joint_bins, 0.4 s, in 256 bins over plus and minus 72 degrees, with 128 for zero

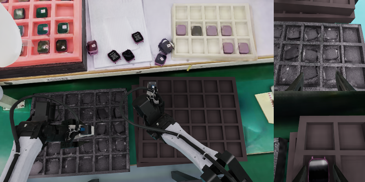R joints 36 106 65 -16 26 33, 399 -98 80, 66 -5 -75, -8 -100 0, 44. L joints -5 91 63 -60 39 85, 270 172 126, -2 -63 -78, -100 1 2, 53. Camera 175 -21 949, 30 -3 -95, -9 -100 0

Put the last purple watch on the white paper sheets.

128 128 129 127 128 128 119 128 128 128 128 128 128 150
